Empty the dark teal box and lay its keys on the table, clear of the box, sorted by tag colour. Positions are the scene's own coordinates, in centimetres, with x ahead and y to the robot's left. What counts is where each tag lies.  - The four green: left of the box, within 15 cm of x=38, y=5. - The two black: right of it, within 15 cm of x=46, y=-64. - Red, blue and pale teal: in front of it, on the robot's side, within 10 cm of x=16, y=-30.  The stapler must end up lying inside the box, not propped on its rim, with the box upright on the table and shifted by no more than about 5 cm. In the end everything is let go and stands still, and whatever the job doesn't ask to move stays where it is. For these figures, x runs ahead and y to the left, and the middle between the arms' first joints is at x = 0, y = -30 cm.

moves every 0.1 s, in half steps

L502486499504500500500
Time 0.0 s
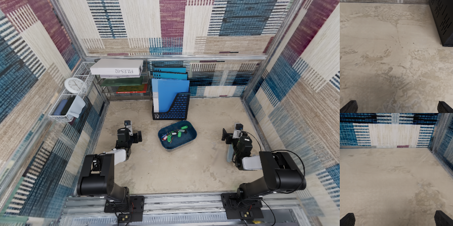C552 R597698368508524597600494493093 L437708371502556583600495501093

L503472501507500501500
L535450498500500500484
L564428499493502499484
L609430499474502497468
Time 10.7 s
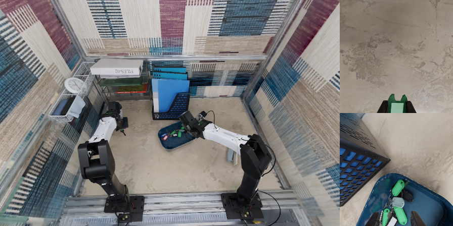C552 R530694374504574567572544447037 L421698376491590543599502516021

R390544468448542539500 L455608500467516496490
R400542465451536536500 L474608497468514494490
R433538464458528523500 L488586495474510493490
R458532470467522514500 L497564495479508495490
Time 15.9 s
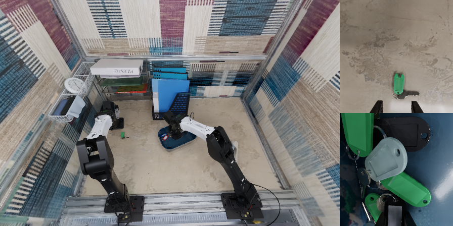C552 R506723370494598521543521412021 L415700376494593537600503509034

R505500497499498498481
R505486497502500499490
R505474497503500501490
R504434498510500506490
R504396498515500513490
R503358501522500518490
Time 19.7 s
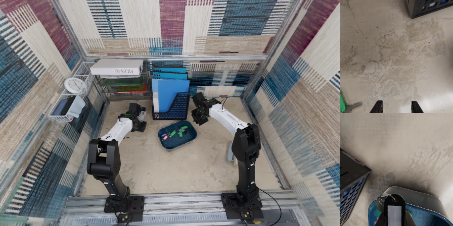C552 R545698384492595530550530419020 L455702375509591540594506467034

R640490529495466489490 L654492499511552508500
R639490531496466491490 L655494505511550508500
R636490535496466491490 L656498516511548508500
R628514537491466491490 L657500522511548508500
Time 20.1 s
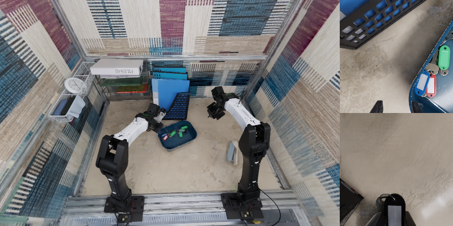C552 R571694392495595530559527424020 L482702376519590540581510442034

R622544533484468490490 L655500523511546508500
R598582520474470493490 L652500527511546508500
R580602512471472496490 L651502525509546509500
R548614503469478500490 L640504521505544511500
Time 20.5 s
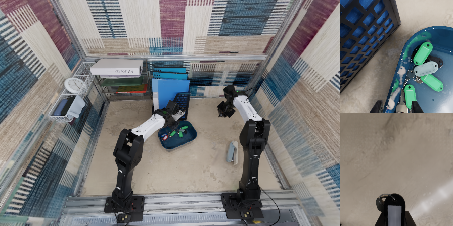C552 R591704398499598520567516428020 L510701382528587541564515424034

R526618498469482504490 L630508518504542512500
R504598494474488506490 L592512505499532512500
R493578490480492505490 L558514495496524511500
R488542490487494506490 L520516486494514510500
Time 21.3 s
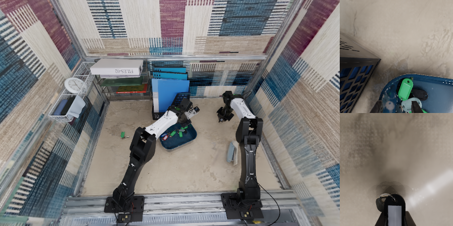C552 R594719398498600508572507431020 L526702385530587538549520415034

R490512494496498506490 L500506491
R490512494496500506490 L502506490
R493512495 L502506490
R495512494 L501506493
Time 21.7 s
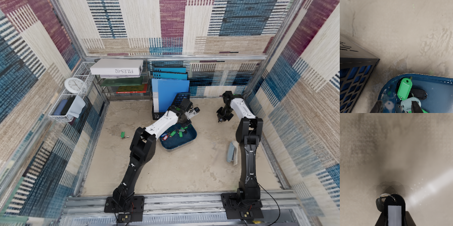C552 R593720398496600508572509431020 L526702385530588538548520415034

R497512495 L499506494
R499508494 L498506496
R501506497 L498504496
hold
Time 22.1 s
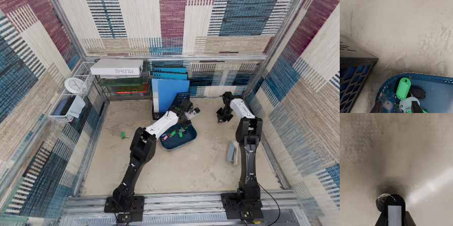C552 R592721397495600507572508431020 L526703384530588537548520414034

hold
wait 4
R500492500500500500516 L498512496495504503500
R500486500500500500516 L495526494490508507500
R501464502504500500514 L498548501487510511500
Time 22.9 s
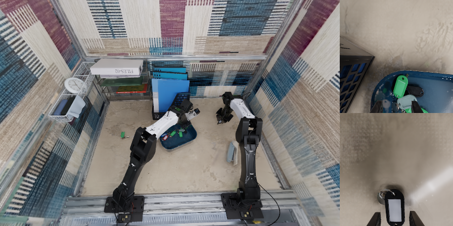C552 R592721397495600506572508431035 L526705383529589534545518413034

R500444504511500499500 L502566513486510512500
R500408504520500499500 L500570513487508511500
R501372506526500498500 L496566509489504510500
R502360508530500498500 L493548504492502506500
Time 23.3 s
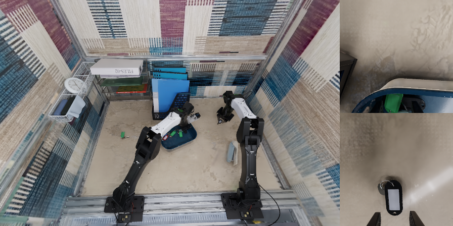C552 R592715396495599509572510431035 L527716383525593526541514410034

R501368511530500498500 L496530509496502504500
R501406506521500498500 L499516512
R501444502511500499500 L499512512
R501466497 L498514510498500501500
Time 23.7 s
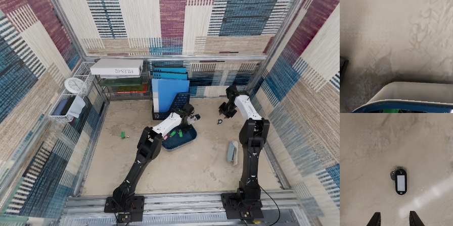C552 R592705397496599517572515432035 L527719383524594524539513409034

R502468499 L496516511
R502468504508500498500 L496514511
R500466504508500498500 L496510509
R500468504508500498500 L496506509
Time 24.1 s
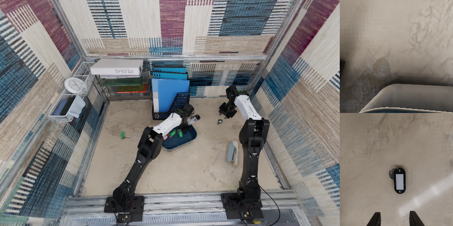C552 R592705397496599516572514432035 L527720383524594523539513409034

R502468504508500498500 L497504508
R503470505508500498500 L497504508
R502476504506500499500 L496506509
R502488504 L496504509
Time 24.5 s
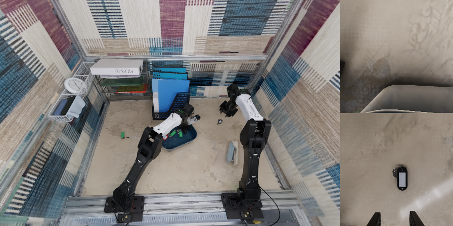C552 R592700398496598520572517433035 L527721383524594523539513409034

L495504507
R502508499 L496500506
R502508499 L497498504
R502508499
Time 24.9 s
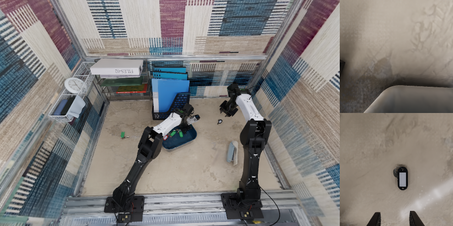C552 R592700398496598520572517433035 L527721383524594523539512409034

R502508499
R499508498
R499508498
R499508498
R502508499
R500508500
R500506500
R499506498 L499498503500498500466
R500506500 L499498503500498500466
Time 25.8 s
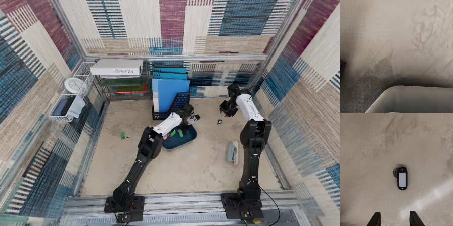C552 R593700398496598520572517433035 L527720384524594524540513409010

R499506498 L499500503500498500485
R500506500 L498510492
R500506500 L500510491
R500506500 L500510491
R500506500 L500496491498500501496
R500506500 L500482491502500499496
R500506500 L499442489506500495496
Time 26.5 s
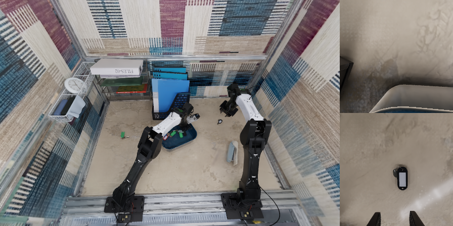C552 R593700398496598520572517433035 L527720385524594525540514409005

R500506500 L496404488511500490496
R500506500 L496366487516500487496
R500506500 L504330494524500481496
R500506500 L506334499526500480496
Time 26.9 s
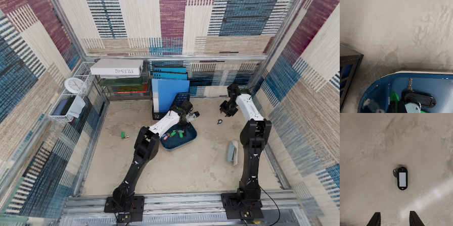C552 R593700398496598520572517433035 L525708383527592528540516410005

R500506500 L506362499522500482496
R500504500 L504414496514500488496
L504452494508500494496
L504464496506500495496
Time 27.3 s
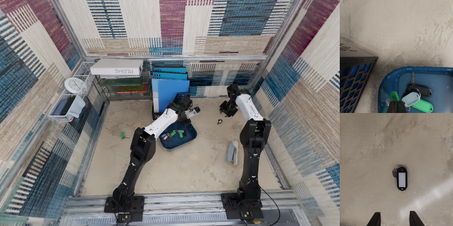C552 R593701398496598519572516432035 L525699383530589533541519411005

L505460497506500495496
L506458499506500495496
L506458499508500494496
L509458500508500494496
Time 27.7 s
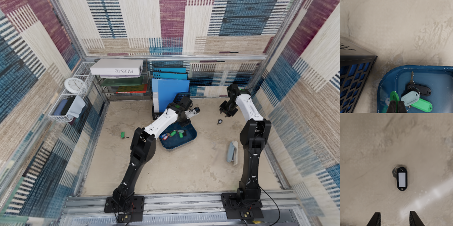C552 R593701398496598519572516432035 L525699383530590533541519411005

L507460501508500494496
L507468501506502495496
L504482503
L502496504
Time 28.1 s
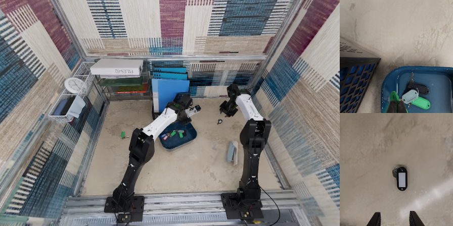C552 R593701398496598519572516432035 L526694383532588535541520411005

L503502505
L502502504
L502502504
L502502504
L502502504
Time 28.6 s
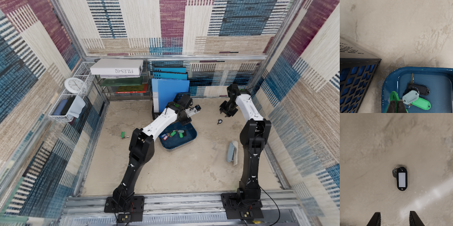C552 R593701398496598519572516432035 L526694383533588535541520411005

hold
hold
L500506500
L498508501
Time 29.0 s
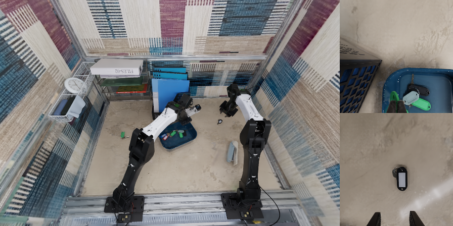C552 R593701398496598519572516432035 L526693383533587536541521411005

L498508501
L497494499
L495482498499498503496
L459472489507492505496
L421476477512486510496
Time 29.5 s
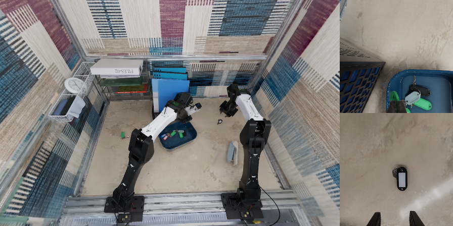C552 R593701398496598519572516432035 L525690382533587537542522412004

L372486463519478515496
L352466471533472512496
R491498491502492499500 L339458487546468511496
R482498482504486498500 L339462496551466512496
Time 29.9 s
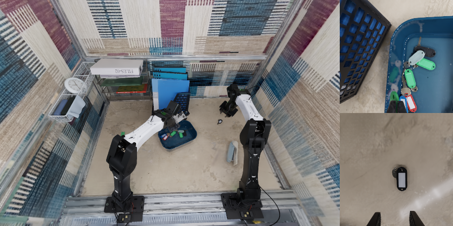C552 R592703397496598518572515433035 L502690372522585547548532419004

R457492459507464496500 L343472494549466513496
R434468444518446496500 L342478492548466516496
R410442440530426494500 L338480489548466516496
R398430444538416496500 L337478488548466516496
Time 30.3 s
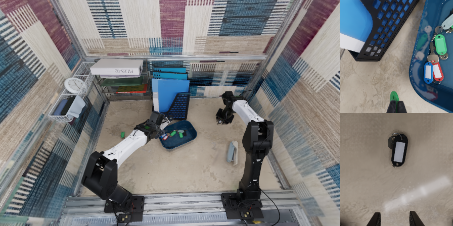C552 R583705384495599515587512452035 L477689367508575565556550435004

R392442454538410496500 L335476484548466516496
R392458458537408497500 L337476483547466517496
R389470466532406497500 L338476480545466518496
R388474469530406498500 L339478478545466518496
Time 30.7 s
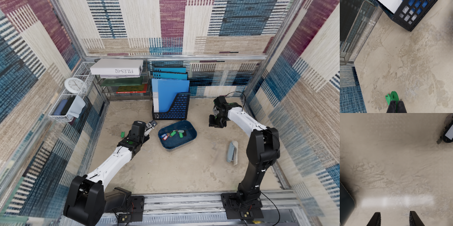C552 R567702375489597523599513496035 L451688362491561579561566456004

R384472482532406497500 L344488475540470518496
R383474485530406498500 L350498472536472518496
R379476496530406498500 L369522476523476515496
R377480501529406499500 L389542480513482513497
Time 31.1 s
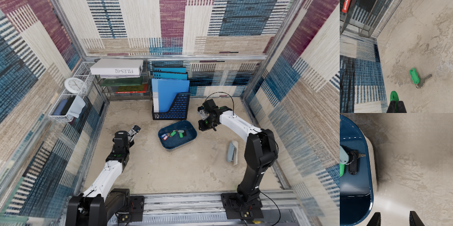C552 R549701371480595525591508542035 L426691357472549582562575476004

R375486514529406499500 L421568486497490508497
R372494526526406498500 L441588489487494504497
R376504533523410497500 L468600494478498500497
R383506534520414499500 L481604494475500499497
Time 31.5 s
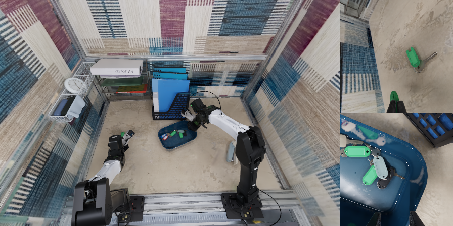C552 R530701376472593525564499577035 L416705355467557575561574471004

R410502525515432499500 L493584495479500497497
R436500514510448502500 L495564494483500497497
R466498499504466500500 L496534496493498499497
R480498492501478502500 L494514496
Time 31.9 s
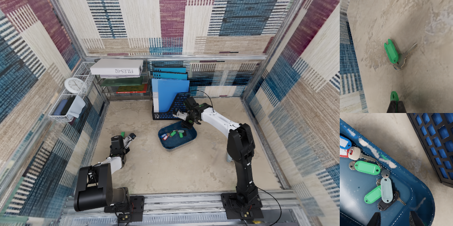C552 R521702380468592524545493589035 L416715354468565569562569463004

R486498489499486503500 L495502498
R486498489497490504500 L495502498
R487498491498492505500 L496504496
R485496492496492506500 L496504496
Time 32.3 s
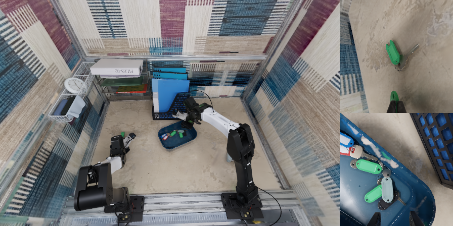C552 R521702379468592523542492590035 L416715355468564570562570464004

R487498493498494505500 L495506494
R491498496 L496508493
R495500498 L496510491
L498508492
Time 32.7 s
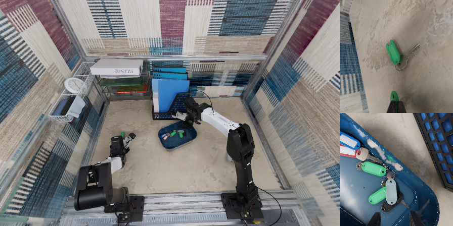C552 R519702378465591521540494591035 L416715354468564570562570464004

L497504495
hold
hold
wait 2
R497510504 L501496497500500500517
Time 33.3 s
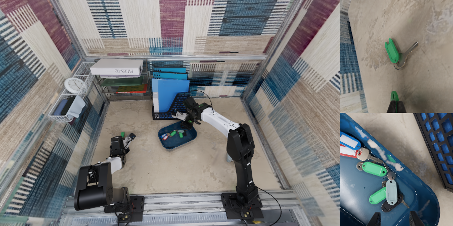C552 R519702378465591521540494592035 L416715354468564570562570464004

R494520505500498500500 L504494494500500500517
R491550504497496499500 L508482480500500500513
R489576501492496497500 L513472469
R492582497491496496500 L516468470488504490515
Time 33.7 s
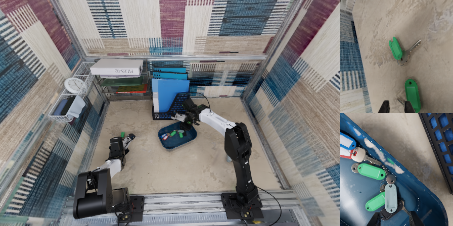C552 R518709379466592519539496592035 L416712352467562571562571466023

R495576494488496495500 L513476473478508482515
R497556495491498496500 L515482477458516470509
R496540497494498496500 L520476477449524461500
R496524500 L529472470443530453500
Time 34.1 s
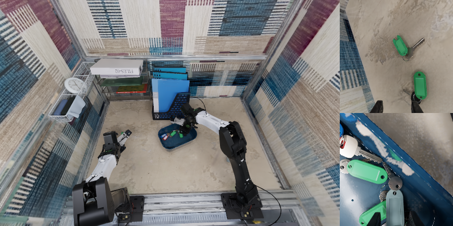C552 R518719378469594513538500592035 L414704352477574563568559457034

R496516502 L542482459436536447500
R496510504 L549498446433536446500
R495510503500500500500 L552500443436534449500
R497510499 L553500445450530458500
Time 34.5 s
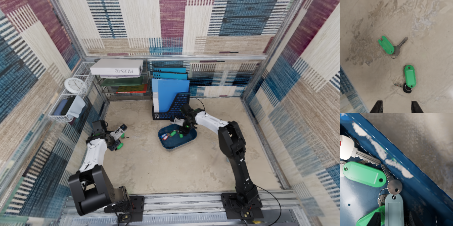C552 R518721378469594513538500592035 L415700350500590544572531438034

R499510498 L547498452462524465500
R500504500 L542498459474518475500
R499504498 L532498470485514483500
R499504498 L526496480491510487500
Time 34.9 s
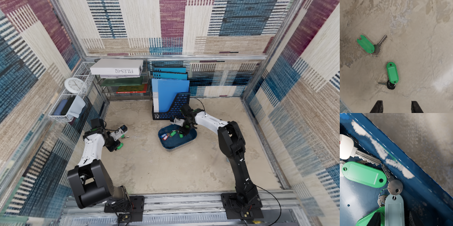C552 R518721378469594513538500592035 L418701346510594533571517431034

R500504500 L521494487495508489500
R499504498 L518492491496508491500
R499504498 L513492494497506495500
R499504498 L509496496
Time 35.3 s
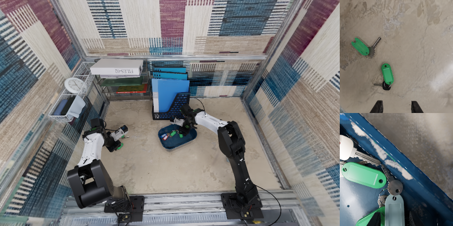C552 R518721378469594513538500593035 L420700344514594531569513429034

R499504498 L505500497
R501504497
R501504497
R503504496
R503504496
R503504496
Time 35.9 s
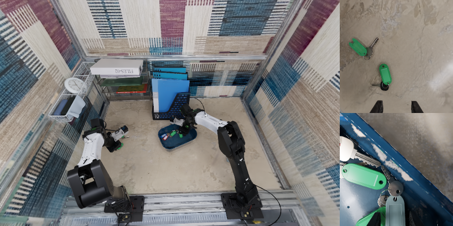C552 R517721378469594513538500593035 L421700344515594530569512428034

R503504496497500499466
R503504496497500499466
R504504500499500498481
R504502500499500498481
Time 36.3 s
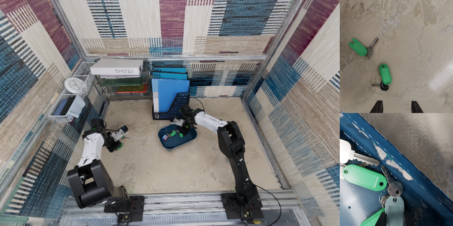C552 R517721378468594512538500593020 L421700344515594530569512428034

R504504500499500498481
R504488500502500499490
R503474501504500503490
R503434501512500505490
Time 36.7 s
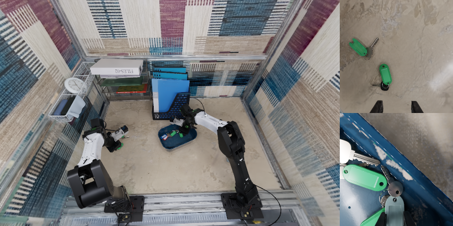C552 R517721378468594512538500593020 L421700344515594531569512428034

R503394501519500511490
R503356501526500516490
R499318507535500521490
R496328513535500521490
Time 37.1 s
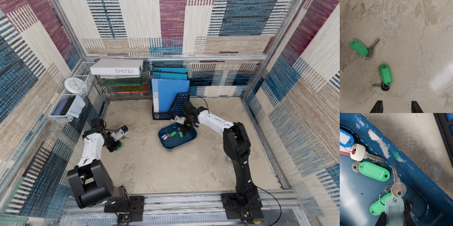C552 R518708378465592519538496592020 L421700344515594531569513428034

R496358511529500517490
R498410505519500511490
R500440504513500507490
R498444505513500507490
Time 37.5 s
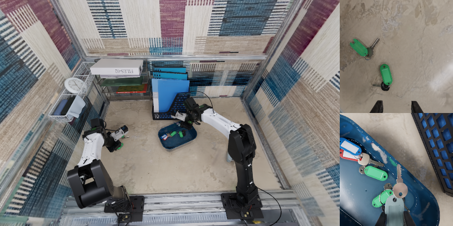C552 R518701378462590523538492592020 L421700344515594531569513428034

R497444508513500507490
R497444508514500506490
R497444508515500508490
R497444508513500509490
R497452508513500507490
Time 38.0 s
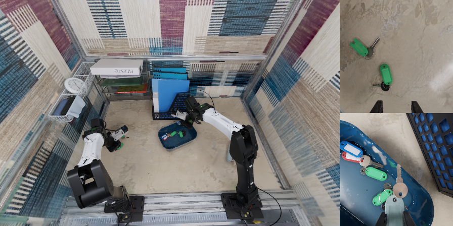C552 R518697378461589525538491592020 L421700344515594531569513428034

R497474508509500504490
R496498506
R498508505
R499510503
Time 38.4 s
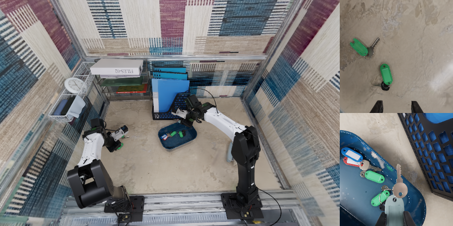C552 R517692379459586529538488591020 L421700344515594531569513428034

R500510500
R502512499
R502512499
R502512499
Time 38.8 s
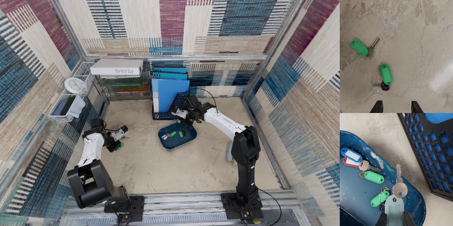C552 R517693379459586529538487591020 L421700344515594531569513428034

R502508499
R502508499
R502508499
R504508485496504502490 L513498503
R506506472496508504490 L526496507
R512500434496518515490 L559494520502498499500
